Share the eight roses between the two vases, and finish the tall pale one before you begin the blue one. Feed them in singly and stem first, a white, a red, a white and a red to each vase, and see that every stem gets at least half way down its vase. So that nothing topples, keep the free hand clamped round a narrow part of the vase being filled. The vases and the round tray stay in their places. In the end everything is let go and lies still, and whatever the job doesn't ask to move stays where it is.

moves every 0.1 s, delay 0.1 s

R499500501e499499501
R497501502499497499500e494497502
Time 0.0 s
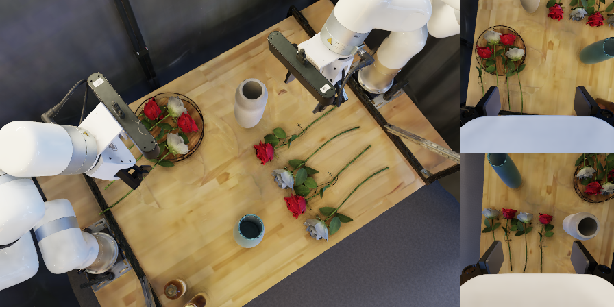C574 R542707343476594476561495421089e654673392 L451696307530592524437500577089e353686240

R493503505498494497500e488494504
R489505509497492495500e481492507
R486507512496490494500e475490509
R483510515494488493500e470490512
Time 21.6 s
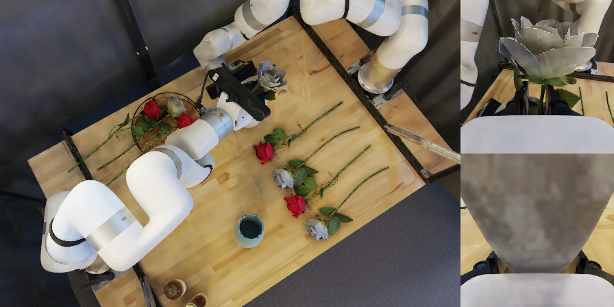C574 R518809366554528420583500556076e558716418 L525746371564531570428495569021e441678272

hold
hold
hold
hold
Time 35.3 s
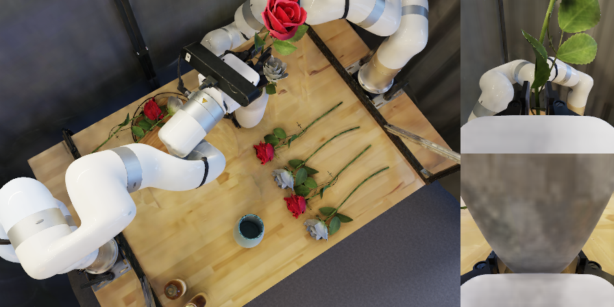C574 R518809366554528420583500556076e558716418 L520695369565500576424500565018e416668271

L503517498502500502490
L504516496503501502490
L505517495502501503490
L504517496502500503490
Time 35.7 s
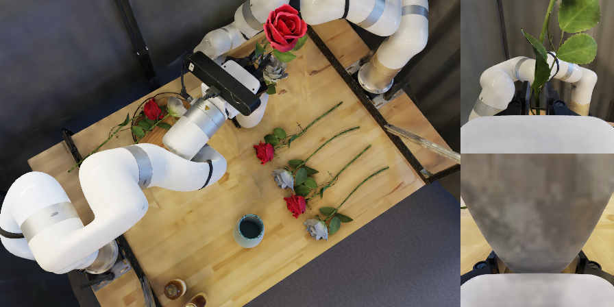C574 R518809366554528420583500556076e558716418 L521701368565499576424495565018e420669274

L504515496502500502490
L504517496502500502490
L503511497
L503512497501500502490
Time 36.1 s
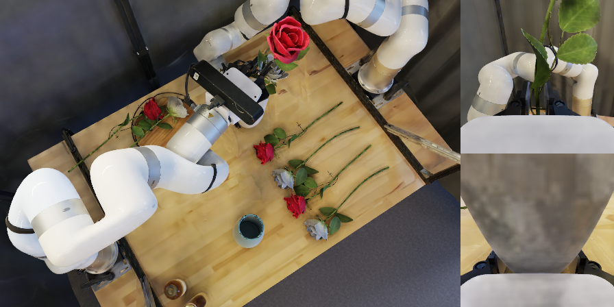C574 R518809366554528420583500556076e558716418 L523706366565498576424492565018e424670276

L502513497502500502490
L503517497502500503490
L503517498502500503490
L502516497502500503490
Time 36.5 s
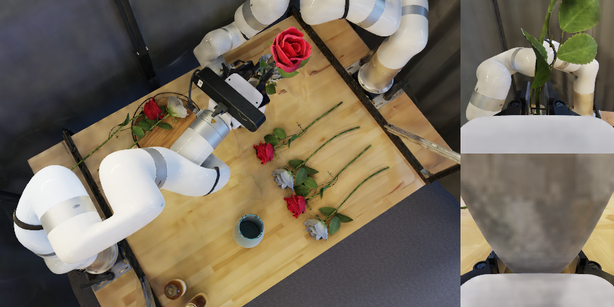C574 R518809366554528420583500556076e558716418 L523711365565497576424487564018e427672277

L502517497502500503490
L503516497502500502490
L502512499
L501512499501500502490
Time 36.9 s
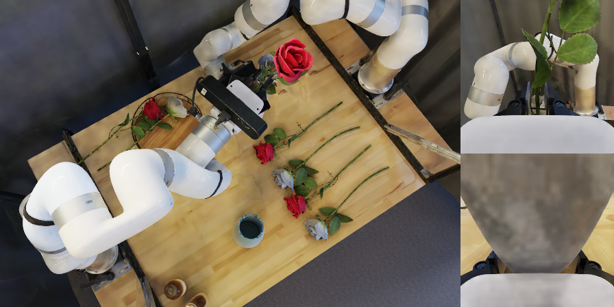C574 R518809366554528420583500556076e558716418 L524717364565497576425483564018e431674279

L500513500502500502490
L500516500502500502490
L500517501502500502490
L500517501502500502490
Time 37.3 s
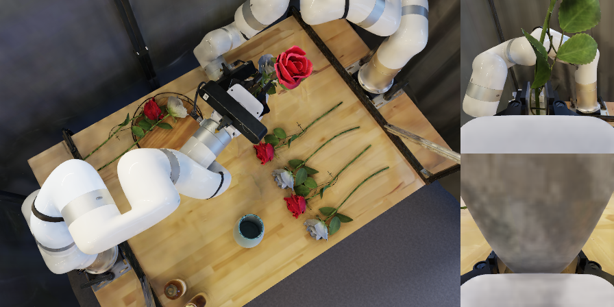C574 R518809366554528420583500556076e558716418 L524722364565496576425480563018e434676281

L499517501501500503490
L499516501501500502490
L499511500
L499513501501500502490
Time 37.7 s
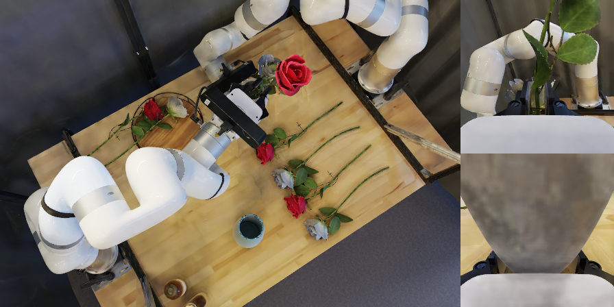C574 R518809366554528420583500556076e558716418 L524728364566496575426477563018e437679284

L499513502
L498515503
L498514503501499501490
L498513502
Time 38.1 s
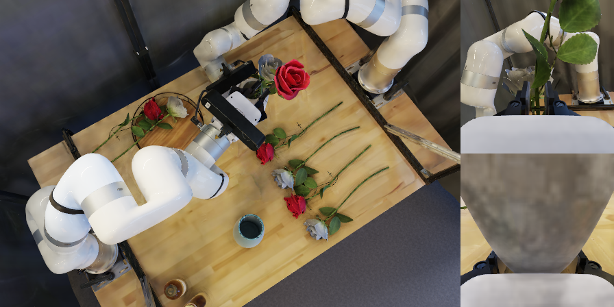C574 R518809366554528420583500556076e558716418 L524732365565496576426475563018e440681286

L499513501
L499511501501500501490
L499509502
L499509502
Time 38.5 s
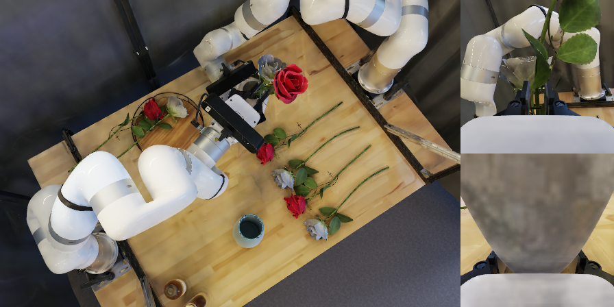C574 R518809366554528420583500556076e558716418 L523736365565496576426474562018e442683287

L499507501
L499506501
L499506502
L499506502
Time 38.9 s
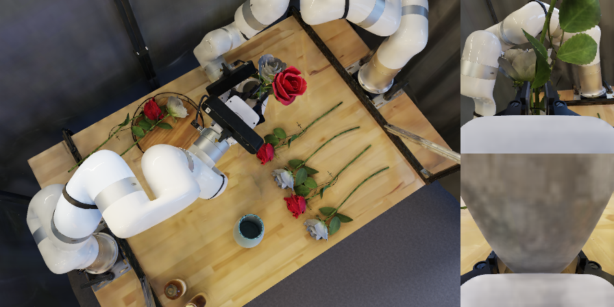C574 R518809366554528420583500556076e558716418 L523739365565495576426473562018e444685288

L499505501
L499504501500500501490
L499504501
L499504501
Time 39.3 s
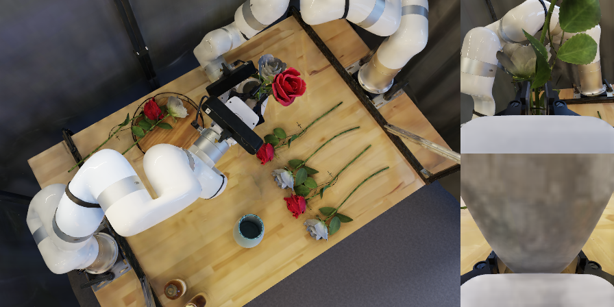C574 R518809366554528420583500556076e558716418 L523741366565496576427473562018e444686289

L499504501
L499503501
L499503501
L499503501
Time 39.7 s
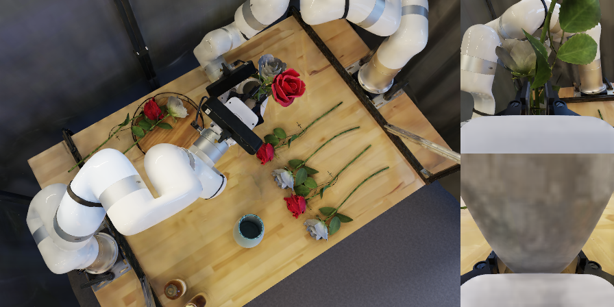C574 R518809366554528420583500556076e558716418 L523742366565496576427473562018e445687290

L499503501
L499503501
L499503501
L499503501
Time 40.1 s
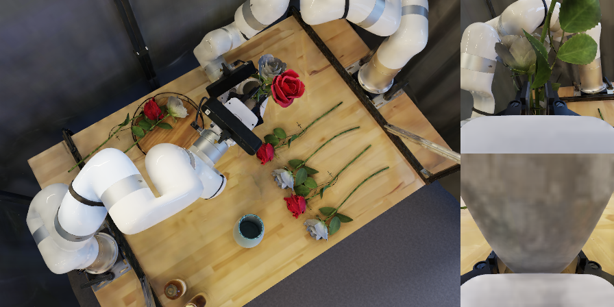C574 R518809366554528420583500556076e558716418 L522743366565496576427473562018e445687290

L499503501
L500503501
L500502501
hold
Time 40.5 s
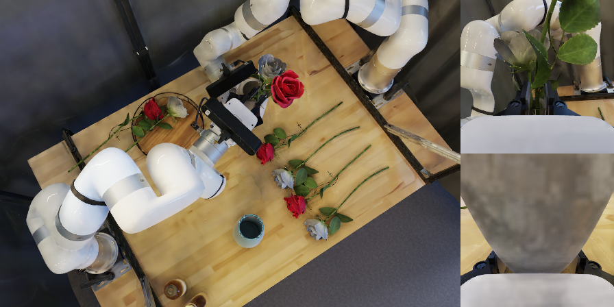C574 R518809366554528420583500556076e558716418 L522744366565496576427473562018e446688291

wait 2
L499500500501500500516
L499500500501500500516
L500501500500500501513
hold
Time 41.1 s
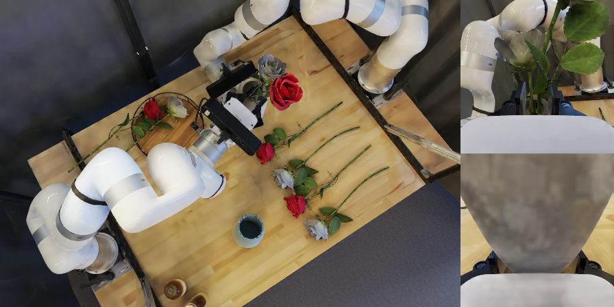C574 R518809366554528420583500556076e558716418 L522745366565496576427472562032e446688291

hold
hold
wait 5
L499499498e498497498
L494494492497500501500e490488492
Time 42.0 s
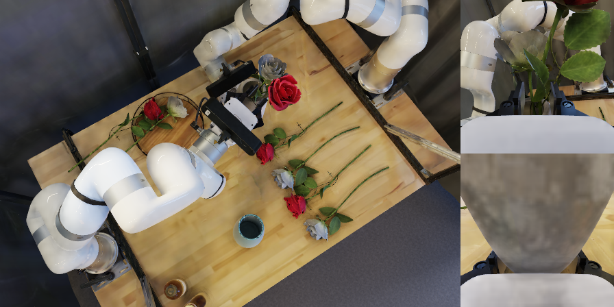C574 R518809366554528420583500556076e558716418 L522744366565496576427472562032e444686289

L488489483494499503500e479475482
L482483474493499505500e468467474
L477484465492500506500e460464468
L471487462492501506500e454467466
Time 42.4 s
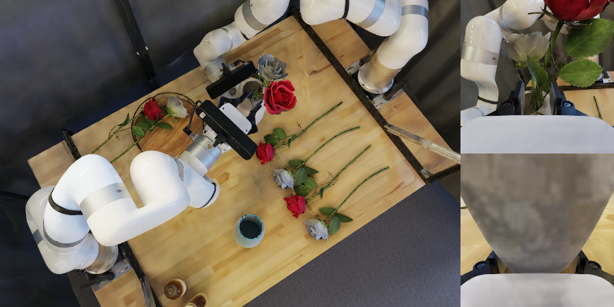C574 R518809366554528420583500556076e558716418 L515741357564509577428473563032e434677281

L468492461493502506500e452472466
L467496466494501506500e454479469
L472499473495501505500e462486476
L482499484497501502500e475492486
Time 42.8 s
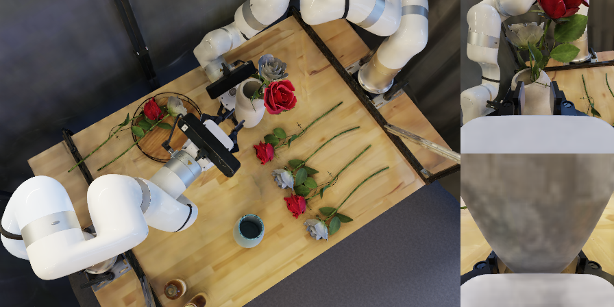C574 R518809366554528420583500556076e558716418 L503740343564523574431473568032e419668270

L492499494e490497495
L498500499
hold
hold
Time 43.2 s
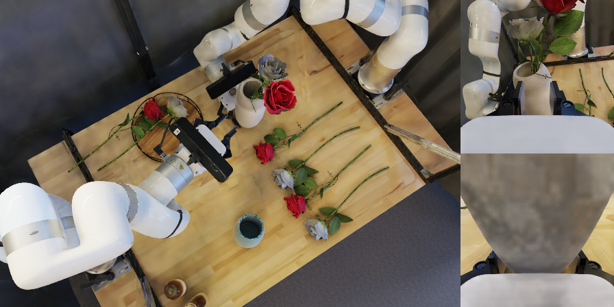C574 R518809366554528420583500556076e558716418 L501740342564523573432473568032e415667268

hold
L500501501e500500500
L501504503499500502500e500500500
L501510507496500503500e499500501
L502512509495500504500e500500502
L500516513494499505500e500500503
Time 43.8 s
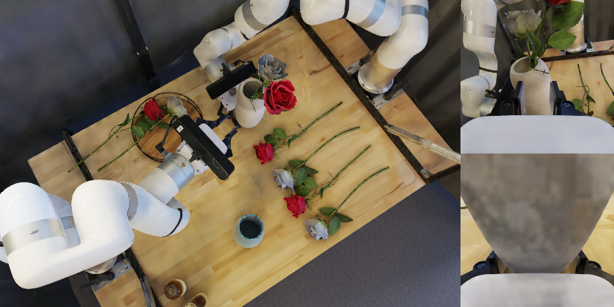C574 R518809366554528420583500556076e558716418 L501744344563530572433473570032e415667268

L501520515492499506500e501501504
L500524517491499507500e501501505
L499526517490500508500e501501505
L496529517488500509500e501501505
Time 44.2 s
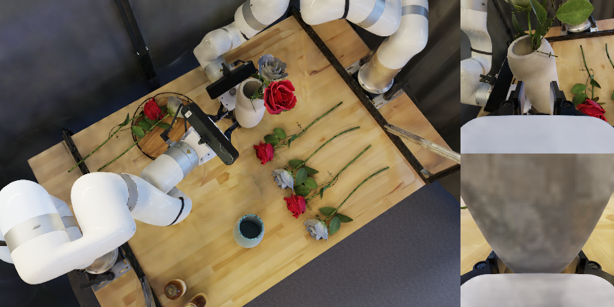C574 R518809366554528420583500556076e558716418 L501755350558547566436476573032e415667270

L492529519488498509500e500501506
L488530520488498510500e501501507
L486531517487499511500e500501507
L481530516486498511500e499501507
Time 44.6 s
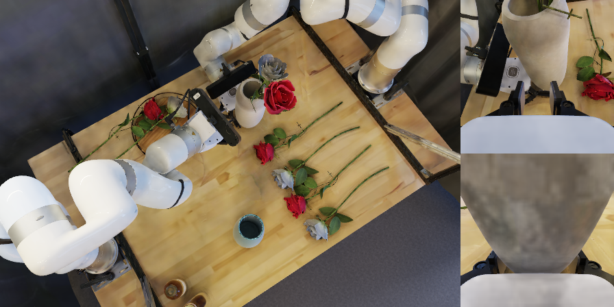C574 R518809366554528420583500556076e558716418 L496769357548568556438481576032e415667272

L478529514486498511500e499501507
L474528512486498511500e499501508
L469526511486498512500e499501508
L464523510485497512500e498501507
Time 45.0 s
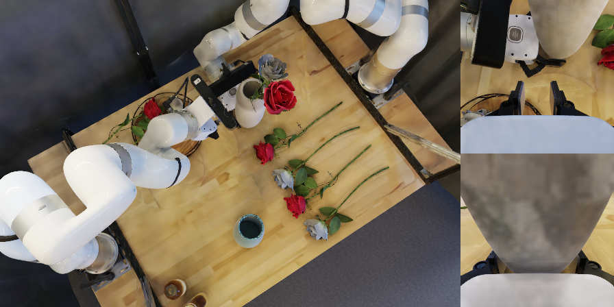C574 R518809366554528420583500556076e558716418 L486781360535584542439486578032e414668275

L459520509486496512500e498501508
L459517506486496512500e498501508
L457515503486496512500e498501508
L456511502487496511500e497501507
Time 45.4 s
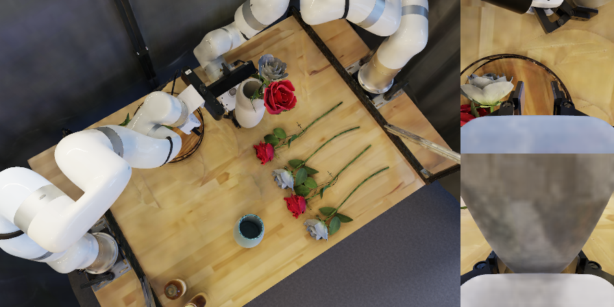C574 R518809366554528420583500556076e558716418 L466791361514597520437493577032e413668278

L457508499488496510500e497501506
L458505498488496510500e497501506
L460503497489495509500e497501506
L464500497491495508500e497501505
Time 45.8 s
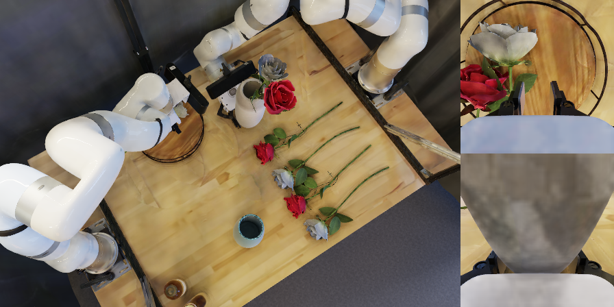C574 R518809366554528420583500556076e558716418 L448794359498600502433498574032e412669280

L468499495491497507500e498501504
L472498496493497506500e498501503
L476498497495497505500e498501503
L484498497496498503500e499500502
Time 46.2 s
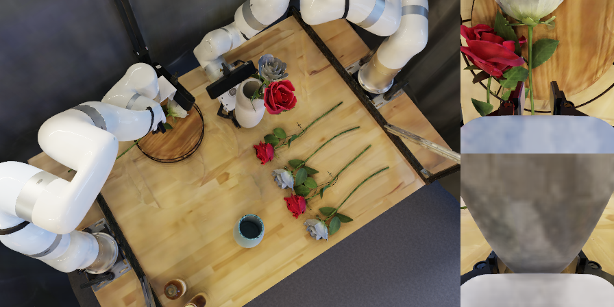C574 R518809366554528420583500556076e558716418 L437793357490599491430499572032e411669282

L492499499498499502500e500501502
L497499501e500500502
hold
hold
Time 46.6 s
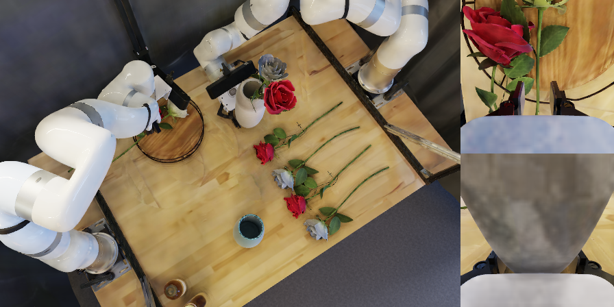C574 R518809366554528420583500556076e558716418 L434793356488599488429500571032e411669282

hold
hold
L500505500500500500485
L500509500500500500485
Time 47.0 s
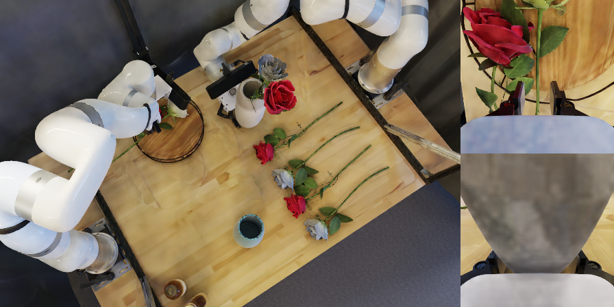C574 R518809366554528420583500556076e558716418 L434793356488599488429500571030e411669282

L499510499499500500490
L499509499
L499508499
L500507499
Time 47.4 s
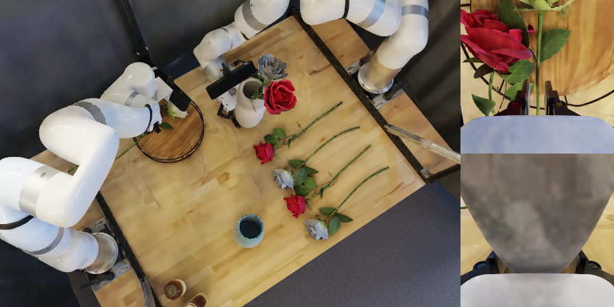C574 R518809366554528420583500556076e558716418 L434797356488599488429500571018e412670284

L500506499
L500505499
L500505499
L500505499
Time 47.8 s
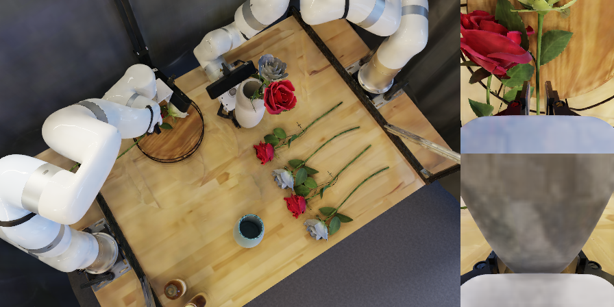C574 R518809366554528420583500556076e558716418 L434799356488599488429500571018e412670286

L500505499
L500505500
L500504499
L500503499
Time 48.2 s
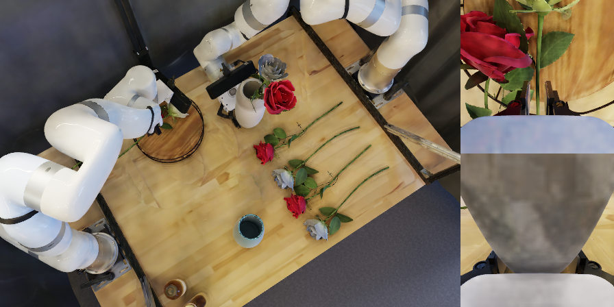C574 R518809366554528420583500556076e558716418 L434800356488598488429500571018e413671287

L500503500
L500504500
L500504499
L500503499
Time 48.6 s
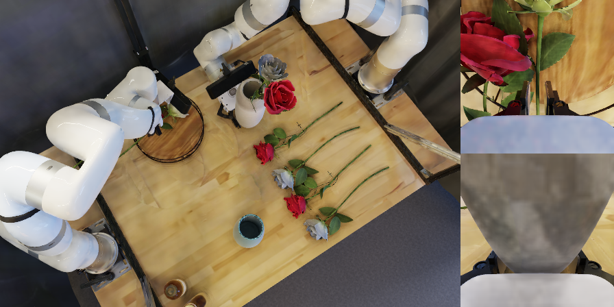C574 R518809366554528420583500556076e558716418 L434802356488598488429500571018e413671287

L500503499
L500504500
L500504499
L499503499
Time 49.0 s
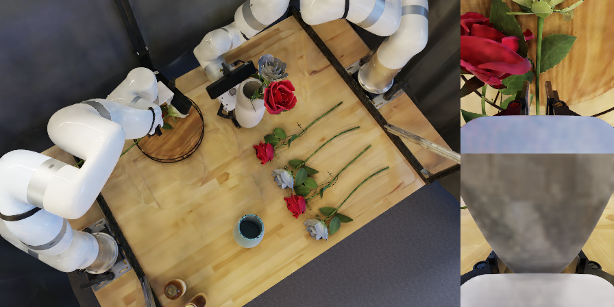C574 R518809366554528420583500556076e558716418 L434803356488598488429500571018e413671288

L500502499
L500502500
hold
hold
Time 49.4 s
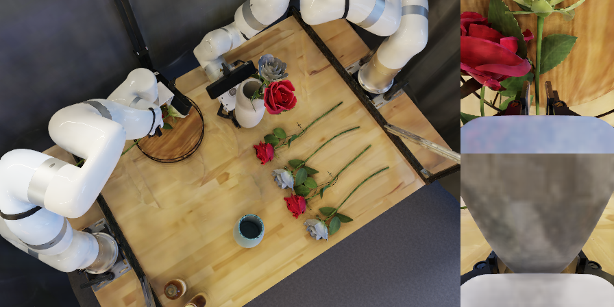C574 R518809366554528420583500556076e558716418 L434804356488598488429500571018e414672288

hold
hold
L500500500500500500482
L500500500500500500482
L500500500500500500489
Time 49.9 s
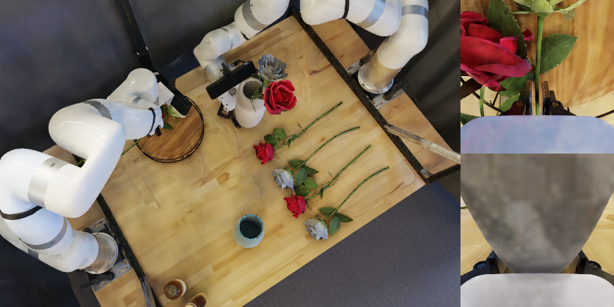C574 R518809366554528420583500556076e558716418 L434804356488598488429500571004e414672288

hold
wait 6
L500494500
L500488500
L501484501
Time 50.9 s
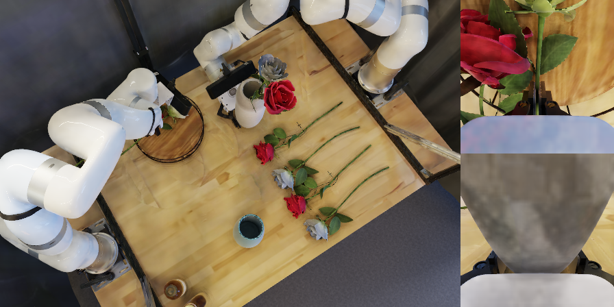C574 R518809366554528420583500556076e558716418 L434802356488598487429500571003e413671287

L500484501
L500489501
L501490501
L500487500
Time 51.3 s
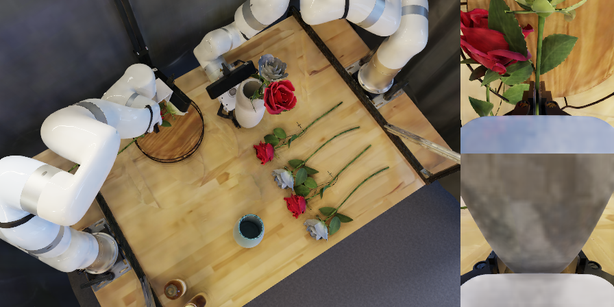C574 R518809366554528420583500556076e558716418 L434797356488598487429500571003e411670284

L501484502
L501484502
L501490501
L500496501
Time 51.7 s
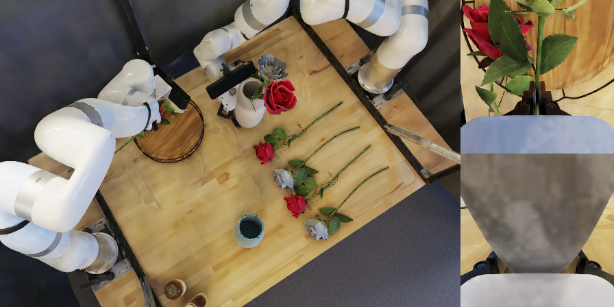C574 R518809366554528420583500556076e558716418 L434791356488598488429500570003e410669282

hold
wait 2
L507495506503499499497e499499498
L525481524511497495497e499498494
L551459545521494489497e498497489
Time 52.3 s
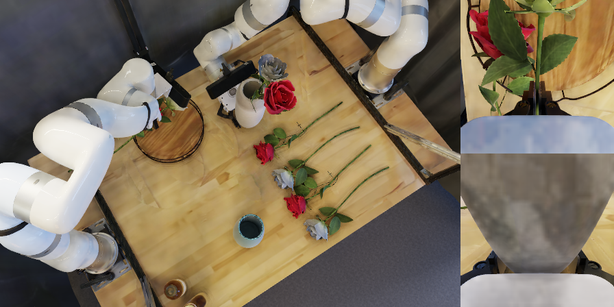C574 R518809366554528420583500556076e558716418 L438789360491599494427497569003e410668280

L573433559529491483497e496496484
L589405560533490476497e495495480
L600379550534490470497e495495477
L599360534532491466497e496496476
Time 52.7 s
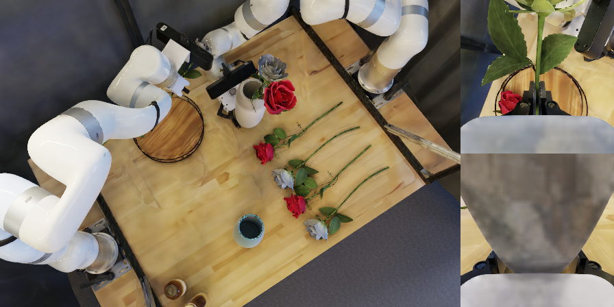C574 R518809366554528420583500556076e558716418 L473752385520590540415496552003e409667273

L557413513518496480497e498498485
L553411499516498479497e499498485
L565385490519497469497e500499481
L568367475521500468497e499499478
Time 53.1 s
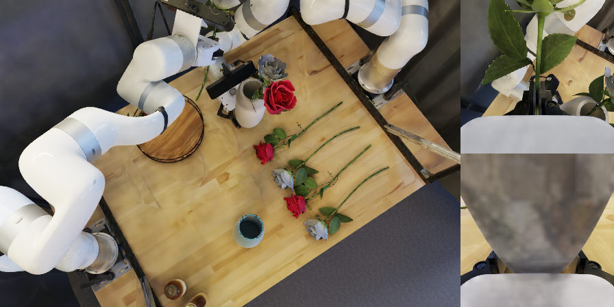C574 R518809366554528420583500556076e558716418 L499707389546560566413517546003e408666267

L550399468514502475497e499499483
L526441478508502485497e499500490
L509477491503501495497e500500496
L502496498
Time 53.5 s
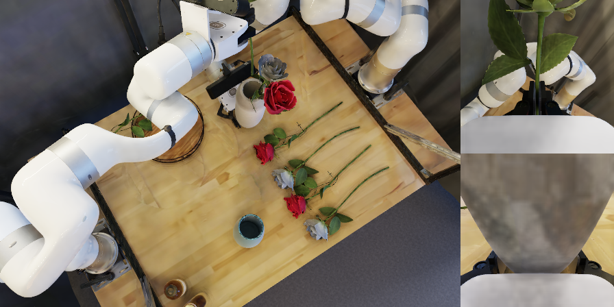C574 R518809366554528420583500556076e558716418 L512679380560537571420530551003e407665261

hold
hold
hold
L500506500
L500512500
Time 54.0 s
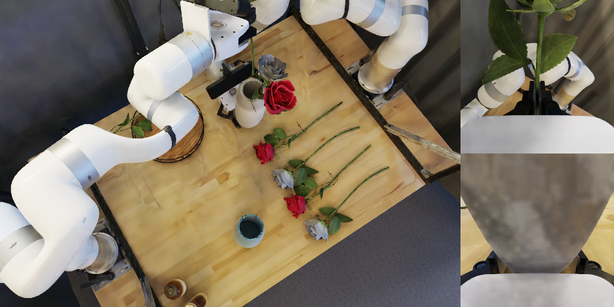C574 R518809366554528420583500556076e558716418 L512679380560537571420530551003e407665261

L501517500
L501517500
L500513500
L500513500
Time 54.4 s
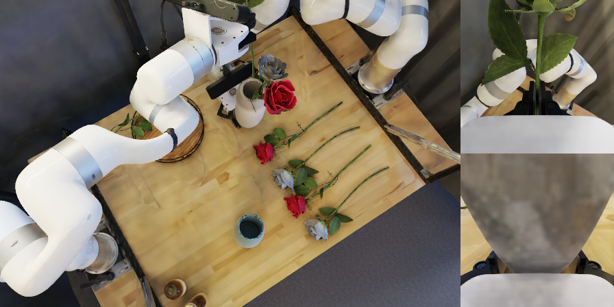C574 R518809366554528420583500556076e558716418 L512685380560537571420530551003e408665262

L500514500
L500517499
L500517499
L500516500
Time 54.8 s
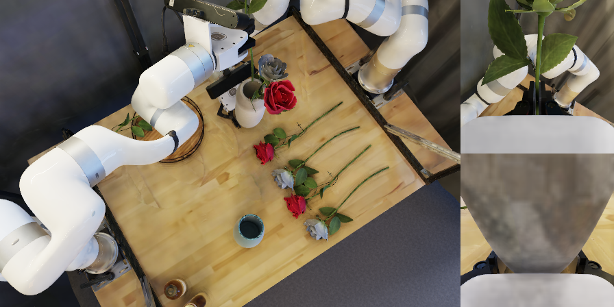C574 R518809366554528420583500556076e558716418 L512690380560537571420530551003e408666262

L500517500
L500517499
L501513499
L500512499499501500497
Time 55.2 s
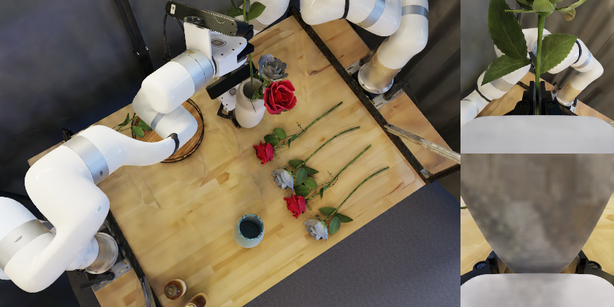C574 R518809366554528420583500556076e558716418 L512696380559537571420530551003e408666263

L498513500499501499497
L494516503499500498497
L492517505
L494517504500500498497
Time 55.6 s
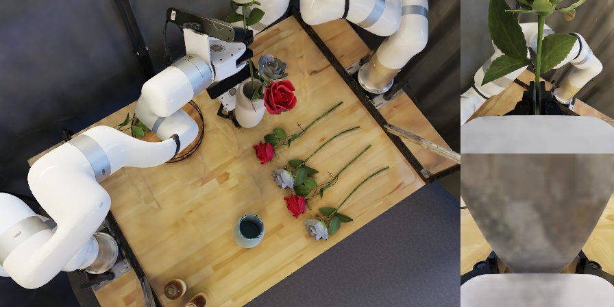C574 R518809366554528420583500556076e558716418 L512700380561536570421532552003e408666265

L494516504
L492519504499500498497
L494513504
L493514505
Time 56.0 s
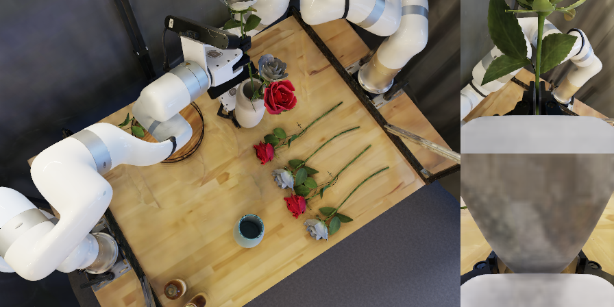C574 R518809366554528420583500556076e558716418 L511705380563534570423535553003e408666268

L497514502500500498497
L498517500
L497519501499500499497
L497516502500500498497
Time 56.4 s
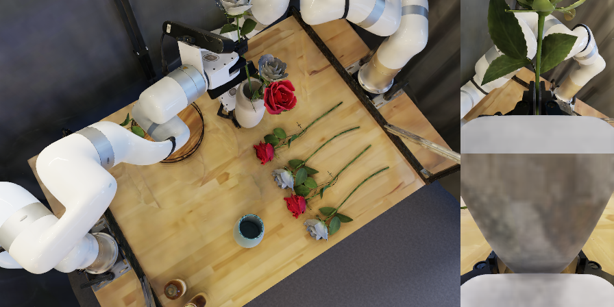C574 R518809366554528420583500556076e558716418 L509711381564532570424537553003e410666271

L498517502
L497518501499500499497
L498513500
L499513500499500499497
